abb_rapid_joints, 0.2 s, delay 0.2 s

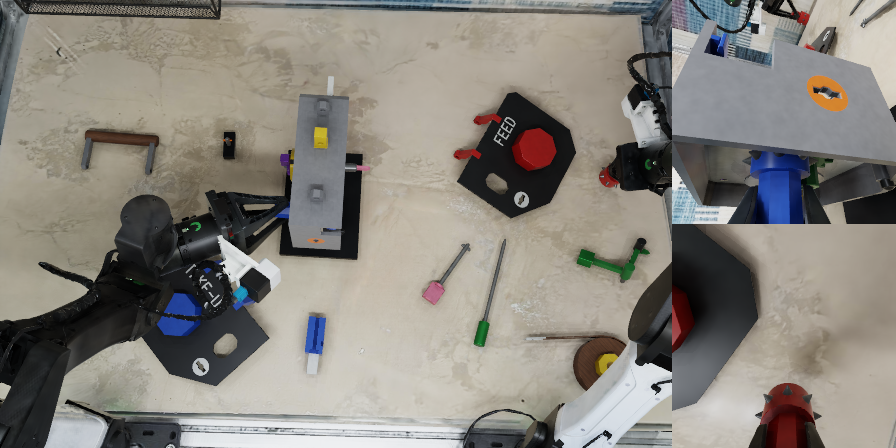R joints -24 118 93 -51 -13 -31, 428 -449 78, 30 11 -95, 17 -98 -6, 22. L joints -19 90 27 49 44 84, 318 71 159, 44 -88 -16, -31 2 -95, 22. Camera 33 -11 1002, 30 0 -95, 3 -100 1
T_ROB_R: MoveAbsJ [-24.1,118.4,93.3,-50.8,-13.2,-31.1], vmax, fine, tool0;
T_ROB_R: g_MoveTo 21.7;
T_ROB_L: MoveAbsJ [-19.4,89.6,27.2,49.5,43.8,83.6], vmax, fine, tool0;
T_ROB_L: g_MoveTo 21.8;

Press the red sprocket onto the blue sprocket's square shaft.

T_ROB_R: MoveAbsJ [-20.2,113.0,81.7,-31.6,-24.6,-8.0], vmax, fine, tool0;
T_ROB_R: g_MoveTo 0.0;
T_ROB_L: g_MoveTo 0.0;
